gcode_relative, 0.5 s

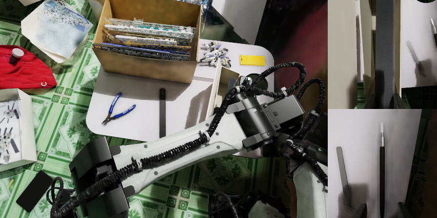R 206 -288 51, 42 2 -91, 6 -100 0, 35. L 221 -146 144, 35 -5 -93, -22 -97 -4, 21. Camera 56 -2 729, 32 3 -95, 3 -100 -2

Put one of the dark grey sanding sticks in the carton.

T1 G91 G1 X0.0 Y0.0 Z0.0 A0.0 B0.0 C0.0 S35.2
T2 G91 G1 X-0.1 Y-0.5 Z-0.8 A0.0 B0.1 C0.1 S10.5
